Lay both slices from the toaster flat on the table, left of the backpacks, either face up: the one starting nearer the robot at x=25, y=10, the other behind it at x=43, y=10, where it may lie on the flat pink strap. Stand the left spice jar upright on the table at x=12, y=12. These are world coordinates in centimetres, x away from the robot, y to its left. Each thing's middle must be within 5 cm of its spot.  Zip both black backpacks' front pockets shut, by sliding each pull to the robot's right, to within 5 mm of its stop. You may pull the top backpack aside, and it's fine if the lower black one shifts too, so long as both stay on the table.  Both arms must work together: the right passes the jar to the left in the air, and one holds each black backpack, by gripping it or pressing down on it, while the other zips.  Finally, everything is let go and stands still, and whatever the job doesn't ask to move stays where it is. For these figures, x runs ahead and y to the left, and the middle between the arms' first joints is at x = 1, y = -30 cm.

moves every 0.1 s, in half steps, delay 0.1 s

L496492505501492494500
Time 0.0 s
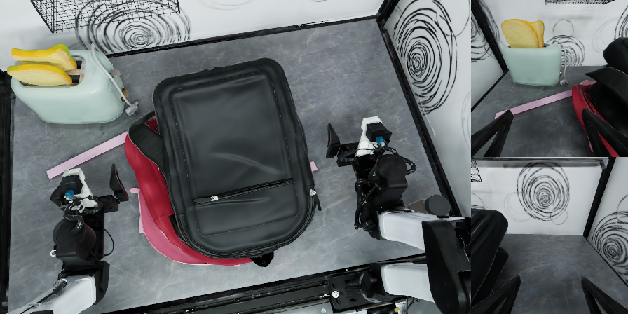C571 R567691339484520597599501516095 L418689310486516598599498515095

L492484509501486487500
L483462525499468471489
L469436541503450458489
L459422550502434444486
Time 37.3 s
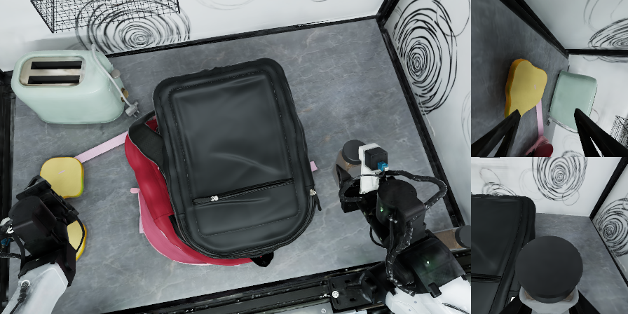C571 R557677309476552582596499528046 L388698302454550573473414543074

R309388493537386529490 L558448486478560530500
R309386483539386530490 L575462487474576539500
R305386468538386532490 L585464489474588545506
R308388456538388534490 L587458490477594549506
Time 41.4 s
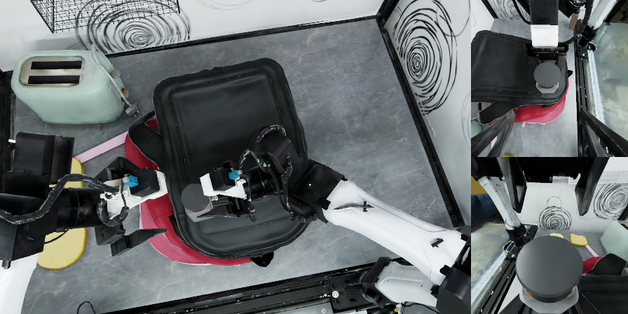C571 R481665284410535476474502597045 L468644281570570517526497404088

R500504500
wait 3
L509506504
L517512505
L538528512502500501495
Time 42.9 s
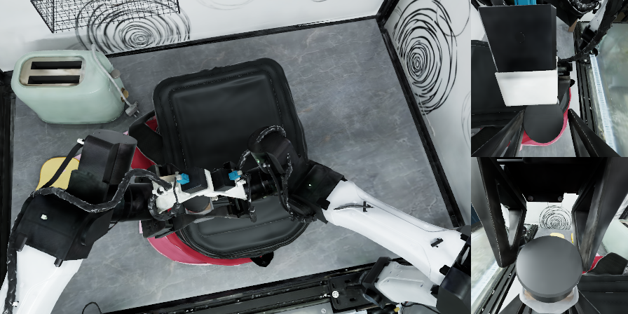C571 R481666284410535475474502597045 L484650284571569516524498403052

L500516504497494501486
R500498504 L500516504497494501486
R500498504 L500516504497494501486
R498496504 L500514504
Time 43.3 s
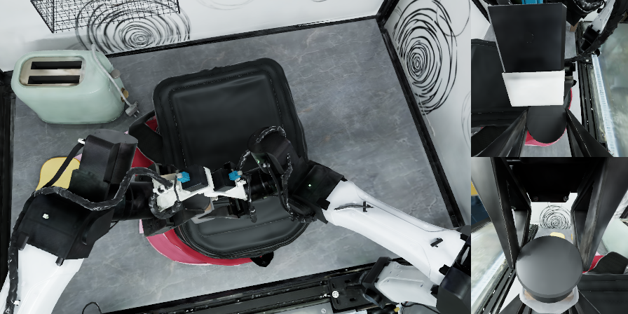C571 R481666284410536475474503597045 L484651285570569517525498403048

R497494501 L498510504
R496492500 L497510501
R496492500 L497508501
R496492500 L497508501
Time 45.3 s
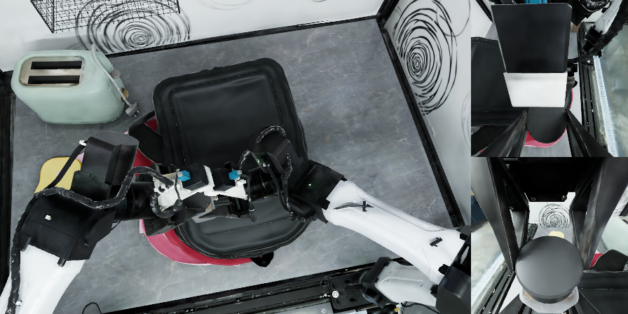C571 R481666284410536476475503597050 L484652285570569518527498404048

R502502501498500499524
R513526501493502491500 L503482499504502495490
R511526500493502491500 L503482499
R511526500493502491500 L503482499
R513524499493502491500 L503482499
R513524499493502491500 L503484499
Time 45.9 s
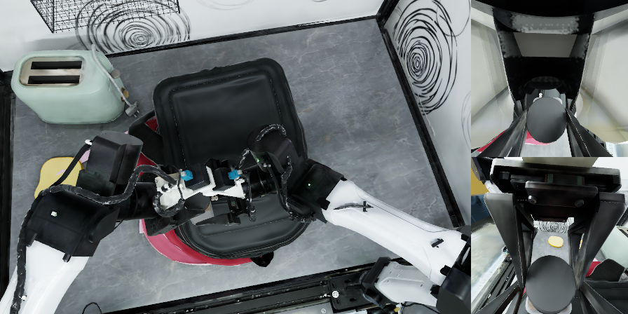C571 R480663284409532475473499596079 L483655285568571517528496404048

R530524502493502491500 L496482498504502495490
R548524510495502491500 L488482497506502496490
R568526514495504491500 L456482492506500496490
R578532512494502489500 L424482489507496494490
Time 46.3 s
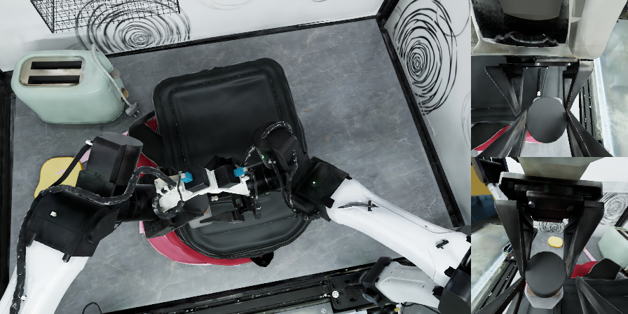C571 R483661286408531476474498596079 L482655284567573515527495404048

R572540505491500485500 L388484493509476495490
R565544500489498484500 L371490492507462494490
R547546492487498484500 L361504488505448493490
R534546487487498484500 L360510491504440495490
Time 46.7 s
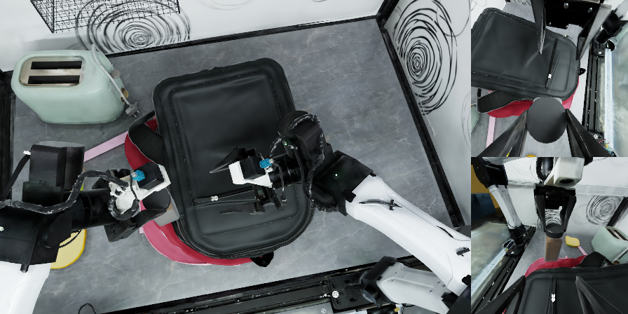C571 R492660289408531478475495597079 L462654285562573529545497411048

R520550485494502473496 L360520485504436495490
R515552487499508462500 L363522480503434497490
R510556491507514449490 L366530468503430497490
R508554497516518439492 L370534459504430500490
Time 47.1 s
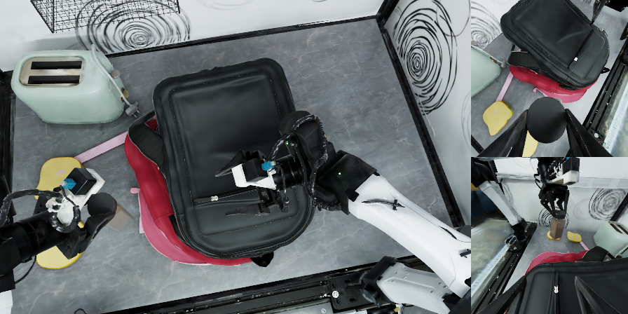C571 R493662288410537478475496597074 L436658283546573551576497435048

R511562500521522433489 L377540447504428500490
R517576505521526426492 L382542440506428502490
R523588508522528420488 L392548431505428504490
R527592514521528417492 L401550427504428506490
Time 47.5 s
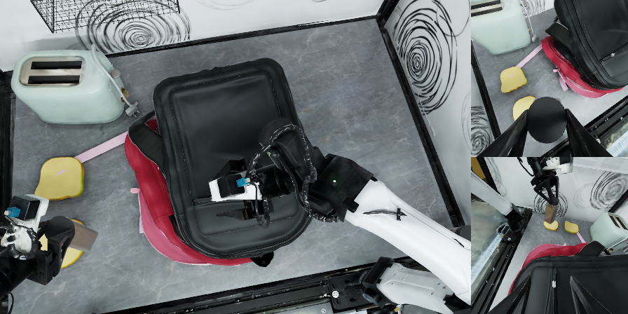C571 R490662286419557490479488597060 L415665272521573565596496473048

R530592515521530416489 L413554419504428506490
R537590516523530416493 L422554414504428506490
R541584516525530417489 L435560409501428507490
R543580516527532418492 L445562406501428507490
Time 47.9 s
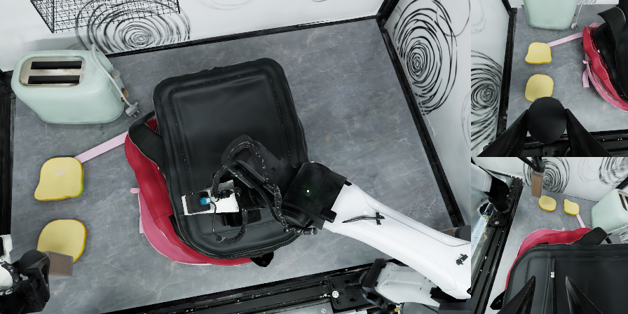C571 R487668286438578505482480596047 L401674257490574567598497518048

R545576517527532418489 L461564420501440507490
R547572518528530421493 L469568432500450504490
R550572522524526430493 L482566462502474505490
R552572525520524439500 L487564484503490508490
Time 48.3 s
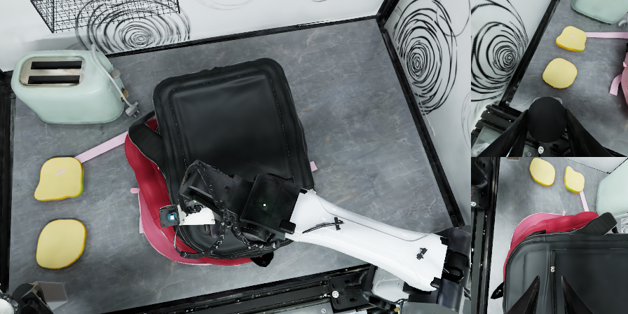C571 R484674285463591520485473595035 L395685243466575557585497553048

R550570526514518452500 L489548500502500510490
R542566525510514463500 L487534505503504512490
R535554520508508471500 L484516506505504513490
R533548514504506476500 L490518502503502508490
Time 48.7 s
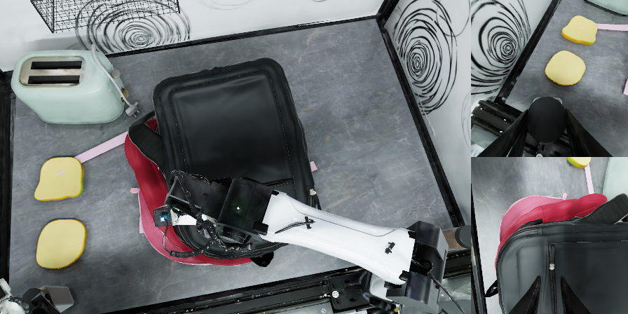C571 R486680288477593527487470594032 L395693242464574556583499555048

R534546513503506477500 L497518503503502503533
R535546509502506475500 L500518500502500501533
R536546507502504475500 L500516500500500500523
R536544507502504475500 L498512499
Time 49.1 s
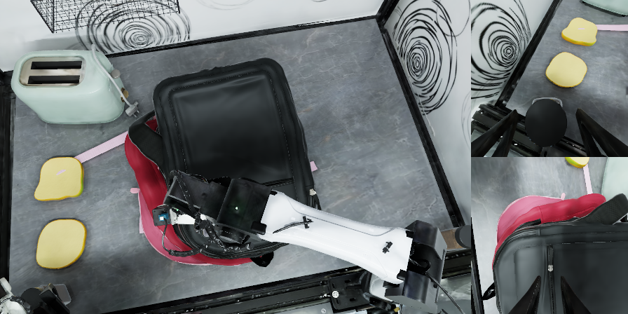C571 R485680288476593528487469594032 L394694242463573558584500554079

R536544507502504475500 L500512500
R537544505502504475500 L501512498
R535540504501504477500 L502482501
R528524501501504483500 L500450500
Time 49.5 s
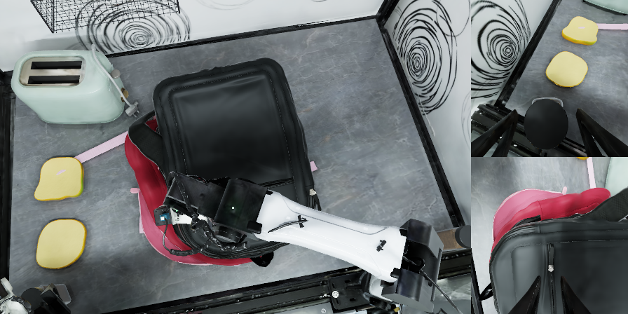C571 R487684289482594529486468594032 L394695242463573558584500554079

R517508501500502491500 L499426502
R509500500 L499414502
L504438502
L508458501502498490500
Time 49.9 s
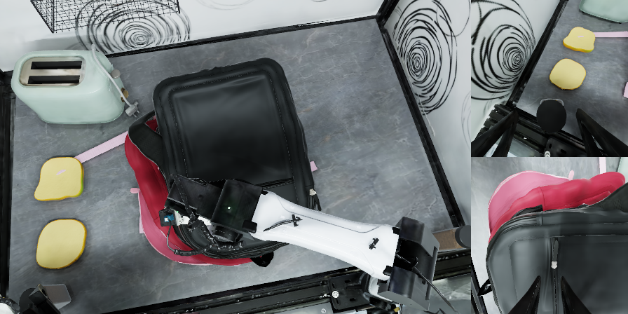C571 R490686289488595529485469594032 L392684242460571557584505554079

L511480500502496490500
L508488501501496492500
L506492501502498494500
L504492500
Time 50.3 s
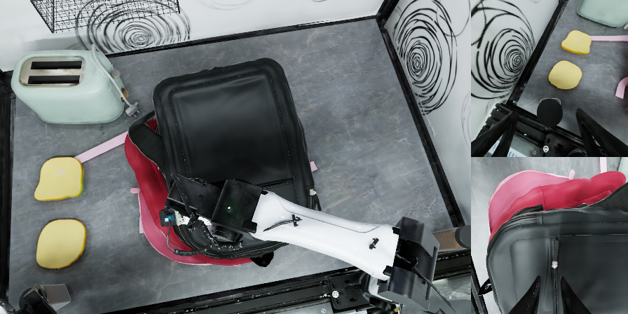C571 R490686289488595529485469594032 L393681242462572558584502554079

L503492499
L502490501
L500490500
L499494502
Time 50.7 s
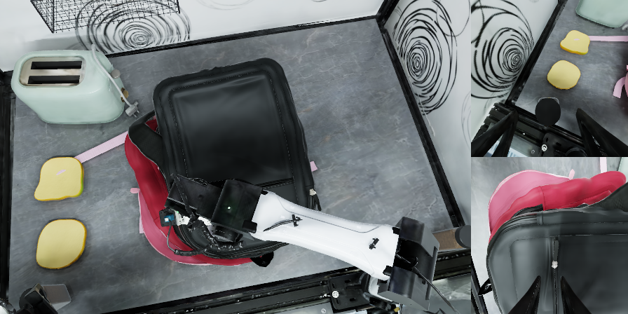C571 R490686289488595529485469594032 L394681242462572558584501554079

L499498502
hold
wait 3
L506496516498506499500
L513492530496512498500
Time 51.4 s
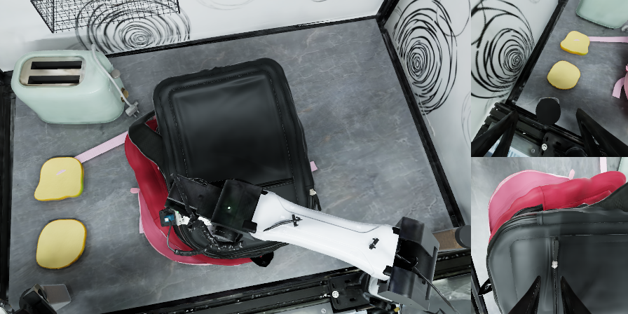C571 R490686289488595529485469594032 L394680242463572558584500554079

L530484566487530499490
L538476588480538502490
L543470608476544505486
L529470613476536505491
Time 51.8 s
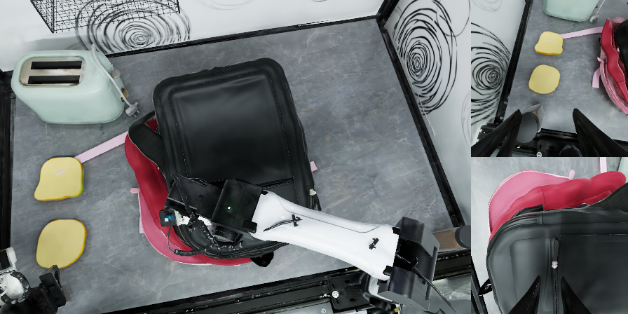C571 R490686289488595529485469594032 L404678256484576563597500525068

L518472619474532504487
L517472627475534507491
L526468631481540509487
L539466630483546510491
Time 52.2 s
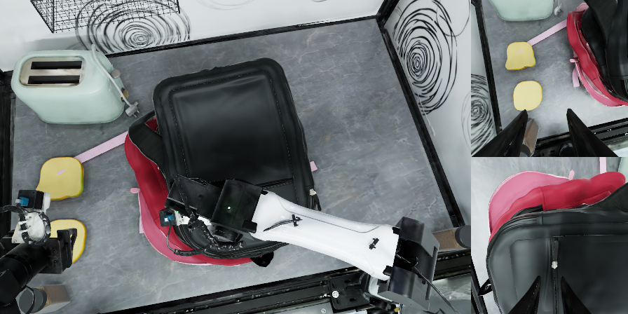C571 R490686289488595529485469594032 L414674277506586551600497494052

L557476619483546508487
L574480606486548507491
L595498583483544504486
L607508570481540503490
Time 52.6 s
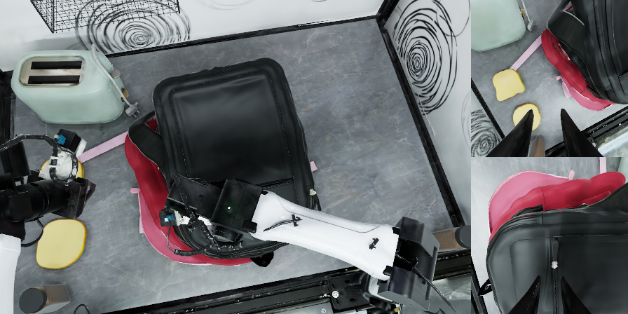C571 R490686289488595529485469594032 L426670298518590540594495468035

L618516560480536500486
L622520555480532500490
L625522554481530498486
L629524554481528498491
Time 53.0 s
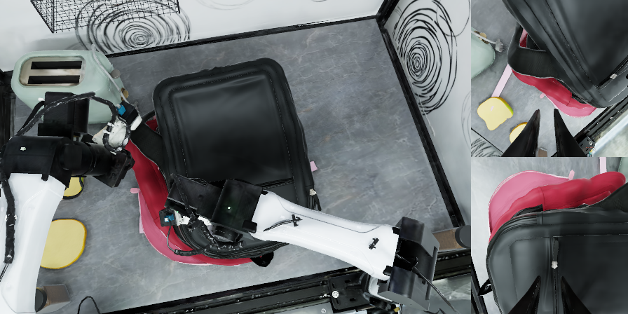C571 R490686289488595529485469594032 L447673311527593526584490447016

R495502502 L621528548480524500492
R490504502 L611532540480522502500
R477512508 L583544519479514508494
R464520513 L559554504478508515500
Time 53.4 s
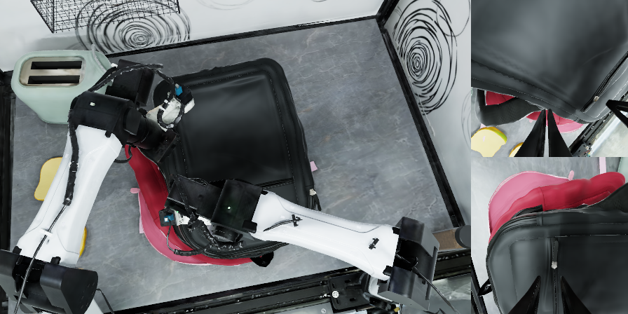C571 R490686289487595529485469594032 L468677321532594514575485435001

R456530516 L532566486477502523500
R452538516 L516570483478498530500
R465542515 L498566484486496527500
R474538515 L489558491490496522500
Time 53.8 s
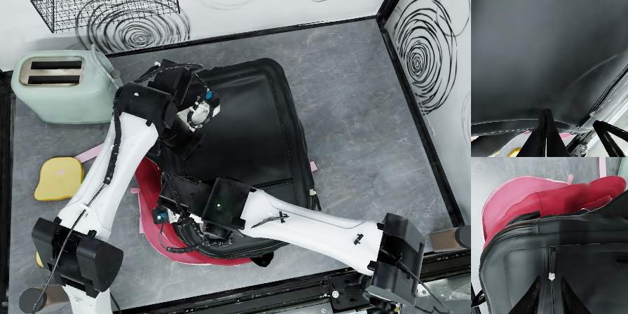C571 R485689291487595529485469594032 L477686320526597503573483434000

R480534515 L481546494495496515500
R485538513 L481550494496498514500
R491540511 L480552491496498514500
R495542507498500495500 L482552492494498513500
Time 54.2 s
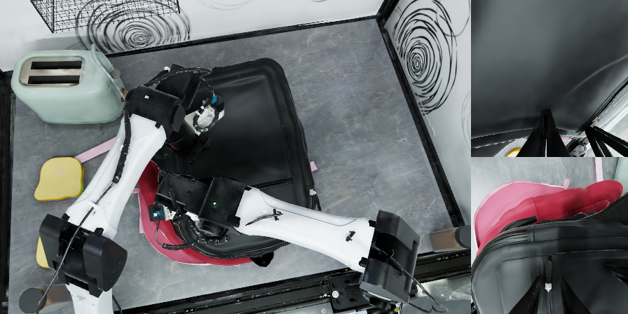C571 R483691292485594530487468594032 L478688320524597503574484434000

R496536505498500495500 L480550491492498514500
R498532506498500495500 L480550491491498516500
R498532506498500495500 L481550489491500516500
R497530503498500495500 L480550491491500516500
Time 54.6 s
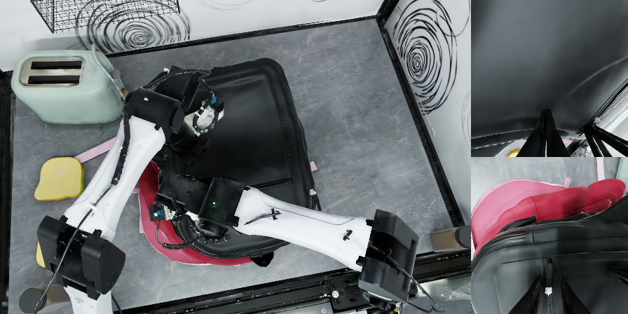C571 R483692293485594530487468594032 L478688320524597504574484435000

R498530504499500493500 L478550490491498516500
R498528504499500493500 L478550490491498516500
R498526504 L478548490491500516500
R497524503 L478548490491498516500
